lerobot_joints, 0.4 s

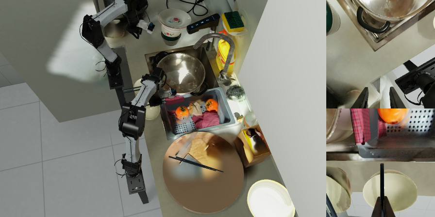R joints 59 106 85 -63 -1 59, 186 2 103, 3 8 -100, 0 -100 -8, 5. L joints 34 73 73 -86 9 68, 184 400 196, 13 -10 -99, -58 -81 1, 33. Camera 80 -708 1440, 9 44 -89, 97 -23 -1
{"right_j1.pos": 59.1, "right_j2.pos": 106.2, "right_j3.pos": 84.5, "right_j4.pos": -63.5, "right_j5.pos": -0.7, "right_j6.pos": 59.0, "right_grip.pos": 5, "left_j1.pos": 33.6, "left_j2.pos": 73.2, "left_j3.pos": 72.7, "left_j4.pos": -86.2, "left_j5.pos": 9.1, "left_j6.pos": 68.4, "left_grip.pos": 34}

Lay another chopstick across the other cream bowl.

{"right_j1.pos": 55.8, "right_j2.pos": 113.0, "right_j3.pos": 88.5, "right_j4.pos": -64.0, "right_j5.pos": -0.2, "right_j6.pos": 55.5, "right_grip.pos": 2, "left_j1.pos": 33.6, "left_j2.pos": 73.2, "left_j3.pos": 72.7, "left_j4.pos": -86.2, "left_j5.pos": 9.1, "left_j6.pos": 68.4, "left_grip.pos": 36}
